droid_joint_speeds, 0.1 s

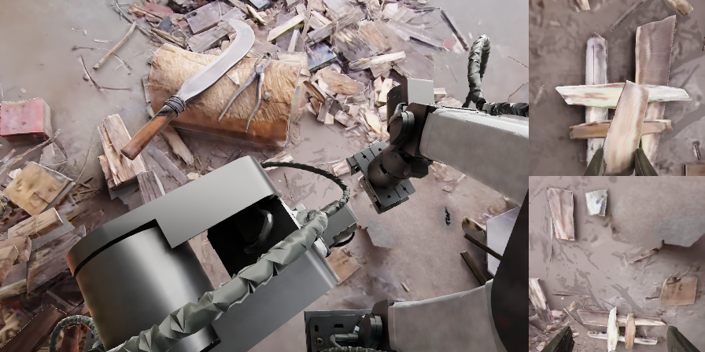R joints -8 96 45 -37 -3 57, 256 -198 154, 4 5 -100, -91 -41 -6, 69. L joints -59 112 39 -16 -14 -81, 165 -26 76, 21 11 -97, 38 -92 -2, 24. Camera 63 11 725, 36 -3 -93, -3 -100 2

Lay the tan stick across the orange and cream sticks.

[0.00, 0.00, 0.00, 0.00, 0.00, 0.00, 0.25, -0.08, 0.39, 0.05, 0.24, -0.01, -0.39, 1.00]
